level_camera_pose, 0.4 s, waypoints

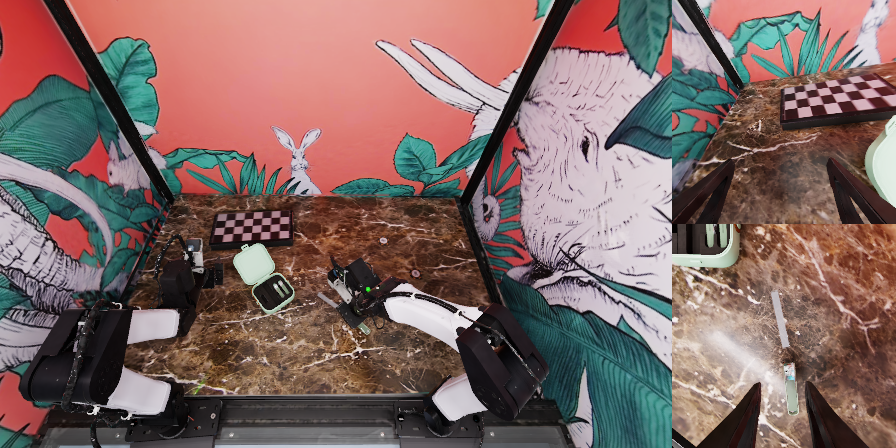R 52 805 356, -26 92 28, 74 0 68, 44. L -376 762 487, -15 38 91, 98 19 8, 91. Camera 869, 1 77 64, 100 -2 0
R513701339474592528574500568044 L406691372485538591598519508091

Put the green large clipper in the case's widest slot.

R520703336467589531569500573047 L406690372
